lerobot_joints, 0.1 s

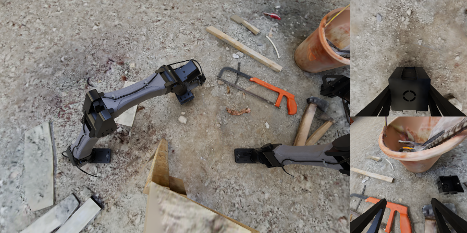R joints -57 95 66 -21 -38 -20, 318 -694 163, 80 -9 -60, -28 -93 -24, 92. L joints -56 139 124 -55 5 7, 301 -64 56, 12 -31 -94, -90 -43 2, 64. Camera 48 -10 714, 20 0 -98, 0 -100 0
{"right_j1.pos": -57.3, "right_j2.pos": 94.9, "right_j3.pos": 65.8, "right_j4.pos": -20.8, "right_j5.pos": -38.3, "right_j6.pos": -19.9, "right_grip.pos": 100, "left_j1.pos": -55.7, "left_j2.pos": 139.2, "left_j3.pos": 123.9, "left_j4.pos": -54.9, "left_j5.pos": 4.6, "left_j6.pos": 7.1, "left_grip.pos": 70}

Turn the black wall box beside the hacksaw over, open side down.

{"right_j1.pos": -62.9, "right_j2.pos": 104.3, "right_j3.pos": 78.7, "right_j4.pos": -33.0, "right_j5.pos": -29.2, "right_j6.pos": -34.4, "right_grip.pos": 100, "left_j1.pos": -55.8, "left_j2.pos": 139.9, "left_j3.pos": 121.3, "left_j4.pos": -52.4, "left_j5.pos": 3.5, "left_j6.pos": 7.8, "left_grip.pos": 40}
